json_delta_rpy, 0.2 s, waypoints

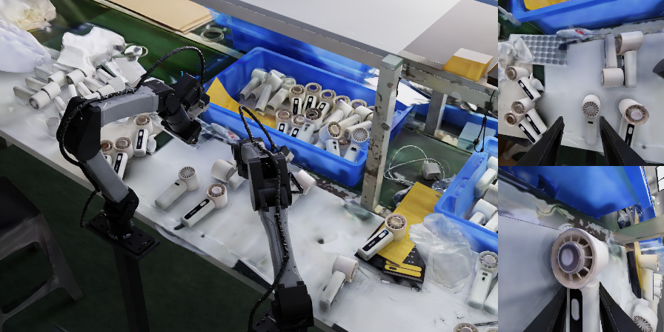R 420 -4 33, 59 -54 -61, -4 -77 64, 40. L 292 292 176, 46 17 -87, 2 -98 -18, 50. Camera -778 -762 1313, 61 47 -64, 61 -79 0

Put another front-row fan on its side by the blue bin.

{"right": {"position": {"x": 0.9, "y": -0.8, "z": 1.7}, "rotation": {"roll": -0.4, "pitch": -0.4, "yaw": -0.2}, "grip": 0.29}, "left": {"rotation": {"roll": 0.0, "pitch": -0.1, "yaw": 0.0}}}
